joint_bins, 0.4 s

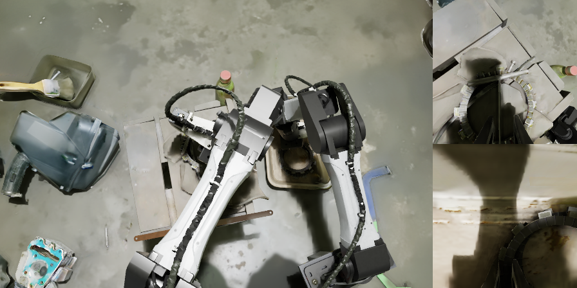R joints -6 160 89 -26 21 105, 367 -360 21, -15 -35 -92, -94 35 2, 15. L joints -51 135 132 -82 -28 -93, 362 -57 388, 42 23 -88, 66 -74 12, 23. Camera 160 10 1094, 26 -11 -96, -37 -93 1

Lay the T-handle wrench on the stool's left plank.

128 128 130 126 128 128 90 128 135 134 121 128 129 64
